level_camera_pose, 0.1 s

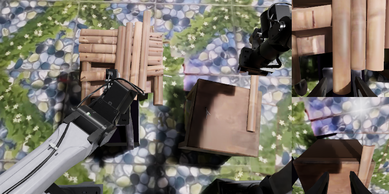R 350 652 283, 0 100 2, 98 0 -21, 37. L -87 615 147, 1 91 42, 100 1 -3, 48. Camera 943, 1 96 28, 100 -1 0
R587663321500600502598500479037 L478654287501591542600501497048

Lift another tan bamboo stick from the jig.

R571648322503600503595499469036 L479656287501591542600501497048
